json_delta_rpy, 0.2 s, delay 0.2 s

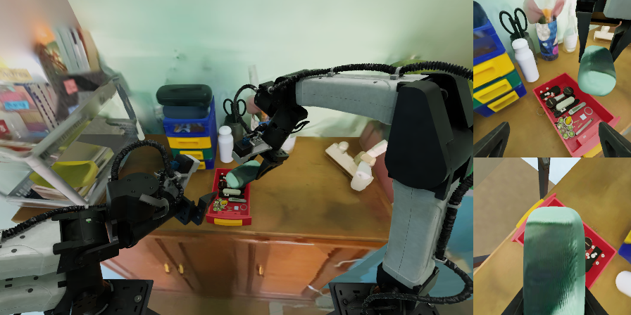R 277 -32 138, -26 46 -85, 78 62 10, 46. L 216 104 151, 78 -51 -36, -57 -81 -10, 92. Camera -90 1 564, 70 2 -72, 2 -100 -1

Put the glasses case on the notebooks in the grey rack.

{"right": {"grip": 0.01}, "left": {"position": {"x": 5.8, "y": -15.9, "z": -3.7}, "rotation": {"roll": -0.1, "pitch": -0.2, "yaw": -1.9}, "grip": 0.99}}
